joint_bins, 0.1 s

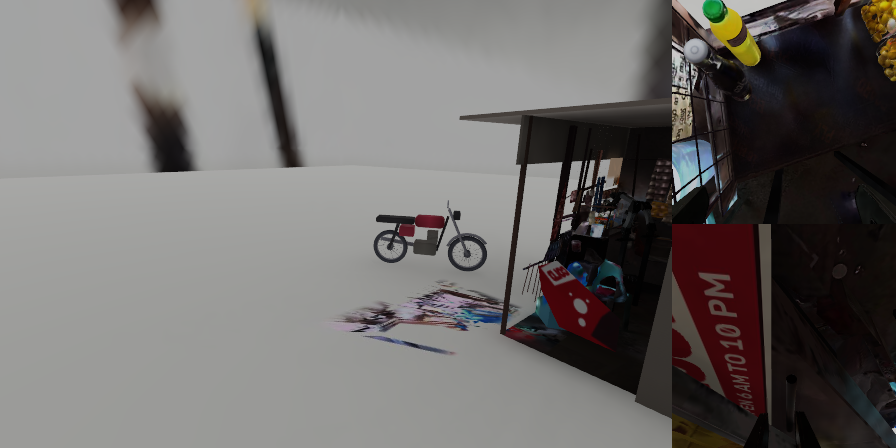R joints -32 127 98 -55 -18 79, 407 -423 26, 25 21 -95, -92 36 -16, 19. L joints -17 78 99 -85 -8 -13, 274 171 300, 46 1 -89, -3 -100 -2, 92. Camera -2435 4673 1053, 92 -32 -22, -33 -95 0

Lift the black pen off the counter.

129 129 127 131 129 129 51 128 128 128 128 128 128 255
